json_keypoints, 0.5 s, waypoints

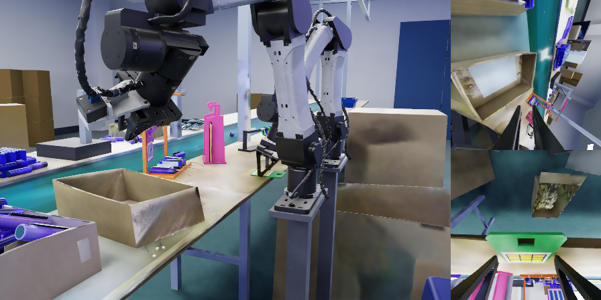R 148 11 15, 35 1 -94, -5 100 -1, 83. L 230 513 179, 68 -22 -70, 69 -12 71, 19. Camera -165 1025 258, 39 -90 -18, -92 -39 0
{"right": {"points": [105.9, 9.7, 127.7, 150.3, -40.5, 15.5, 145.4, 62.6, 15.0]}, "left": {"points": [148.1, 538.7, 262.6, 243.3, 510.4, 192.4, 216.4, 515.1, 164.8]}}

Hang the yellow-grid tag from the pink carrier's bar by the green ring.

{"right": {"points": [106.6, 6.8, 137.1, 149.8, -46.3, 25.6, 144.9, 57.7, 22.8]}, "left": {"points": [148.2, 538.7, 262.6, 243.7, 510.3, 192.8, 216.1, 515.1, 164.5]}}
